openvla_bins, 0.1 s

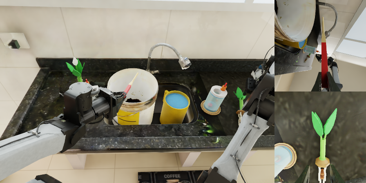R 549 15 829, 4 46 89, 95 26 -17, 36. L -51 14 608, 65 -34 68, 7 -86 -50, 10. Camera 702, 4 -70 -71

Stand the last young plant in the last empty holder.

128 129 130 129 128 128 98 128 128 128 128 128 128 0
